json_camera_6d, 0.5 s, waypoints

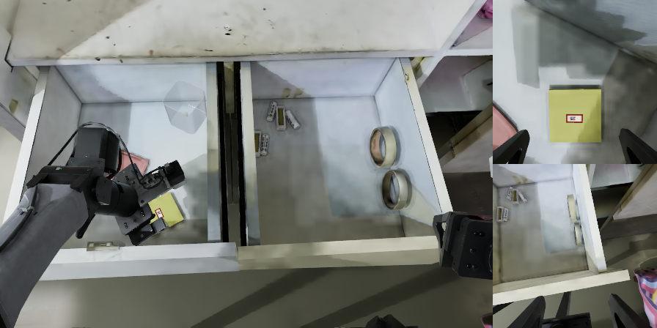R 292 81 461, 6 -19 98, 99 9 -5, 65. L -185 85 692, 30 22 93, 49 80 -35, 92. Camera 728, 2 -42 -91
{"right": {"position": [0.292, 0.081, 0.461], "rotation": [0.080, -0.977, -0.195, 0.995, 0.090, -0.046], "gripper": 0.065}, "left": {"position": [-0.185, 0.085, 0.692], "rotation": [0.817, -0.561, -0.133, 0.492, 0.799, -0.347], "gripper": 0.092}}

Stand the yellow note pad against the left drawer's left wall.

{"right": {"position": [0.282, 0.073, 0.452], "rotation": [0.043, -0.964, -0.262, 0.998, 0.051, -0.024], "gripper": 0.066}, "left": {"position": [-0.185, 0.085, 0.691], "rotation": [0.818, -0.562, -0.124, 0.496, 0.797, -0.345], "gripper": 0.092}}
